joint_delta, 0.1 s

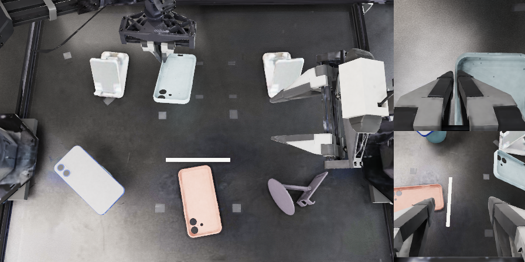R joints 4 -37 36 -15 38 6, 1 -120 311, 7 81 -58, 99 3 16, 50. L joints 33 25 -4 -9 74 -48, 220 79 86, -17 -1 -98, -9 -100 3, 2. Camera -160 -7 805, 28 1 -96, 0 -100 -1

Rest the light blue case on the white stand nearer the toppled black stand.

R524549422469593512499 L485497475437544481498
